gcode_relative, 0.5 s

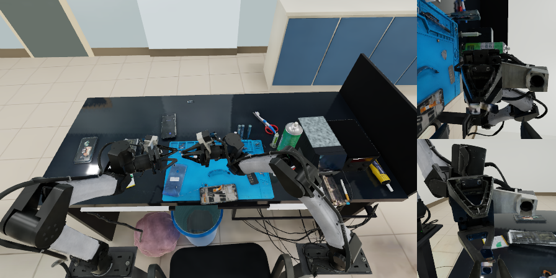R 339 118 170, -14 98 13, 99 14 -2, 13. L 324 158 181, 34 -93 -12, -1 -13 99, 59. Camera -126 17 821, 64 1 -77, -1 -100 -2

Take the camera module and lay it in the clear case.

T1 G91 G1 X0.3 Y0.6 Z-0.2 A0.0 B0.0 C0.0 S9.6
T2 G91 G1 X2.5 Y-11.5 Z-1.4 A0.0 B0.2 C-0.1 S60.6
